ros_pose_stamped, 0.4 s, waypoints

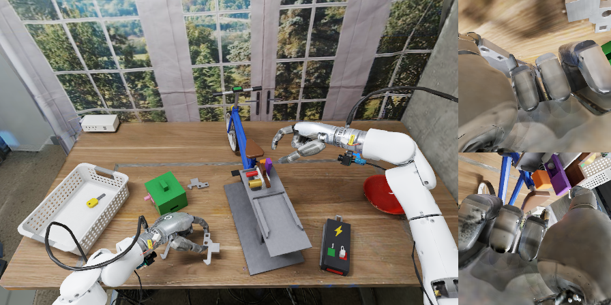R 597 -74 278, -20 68 -70, -96 -29 -1, 40, tips -40 -140 239, -38 -191 240, -11 -149 138, 9 -149 135, 27 -154 126. L 444 136 52, 0 -53 -85, 100 2 -2, 40, tips -55 143 234, -55 193 234, -27 152 133, -6 155 129, 17 164 122. Camera 30 38 850, 70 4 -71, 5 -100 0
right_pose: {position: {x: 0.5965, y: -0.0737, z: 0.2779}, orientation: {x: -0.743, y: 0.546, z: 0.307, w: 0.234}}
right_gripper: {position: 0.0403}
right_thumb: {thumb_x: -0.0403, thumb_y: -0.1403, thumb_z: 0.2391}
right_index: {index_x: -0.0378, index_y: -0.1913, index_z: 0.2401}
right_middle: {middle_x: -0.0110, middle_y: -0.1489, middle_z: 0.1384}
right_ring: {ring_x: 0.0086, ring_y: -0.1495, ring_z: 0.1350}
right_little: {little_x: 0.0274, little_y: -0.1542, little_z: 0.1259}
left_pose: {position: {x: 0.4437, y: 0.1358, z: 0.0517}, orientation: {x: 0.670, y: 0.689, z: -0.198, w: 0.192}}
left_gripper: {position: 0.0398}
left_thumb: {thumb_x: -0.0554, thumb_y: 0.1430, thumb_z: 0.2338}
left_index: {index_x: -0.0552, index_y: 0.1928, index_z: 0.2339}
left_middle: {middle_x: -0.0266, middle_y: 0.1520, middle_z: 0.1333}
left_ring: {ring_x: -0.0058, ring_y: 0.1555, ring_z: 0.1290}
left_little: {little_x: 0.0168, little_y: 0.1638, little_z: 0.1220}

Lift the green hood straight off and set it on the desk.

right_pose: {position: {x: 0.5968, y: -0.0749, z: 0.2794}, orientation: {x: -0.743, y: 0.547, z: 0.306, w: 0.233}}
right_gripper: {position: 0.0425}
right_thumb: {thumb_x: -0.0401, thumb_y: -0.1406, thumb_z: 0.2390}
right_index: {index_x: -0.0377, index_y: -0.1910, index_z: 0.2401}
left_pose: {position: {x: 0.4435, y: 0.1398, z: 0.0157}, orientation: {x: 0.676, y: 0.687, z: -0.191, w: 0.185}}
left_gripper: {position: 0.0000}
